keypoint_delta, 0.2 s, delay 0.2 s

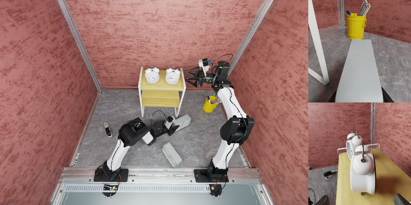R 215 472 603, -98 5 21, 21 5 98, 76. L 180 806 460, 87 10 48, 49 -8 -87, 42. Camera 881, 2 77 64, 100 -2 0

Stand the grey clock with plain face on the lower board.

R500491495497502500502498508 L500464501480512533522505460
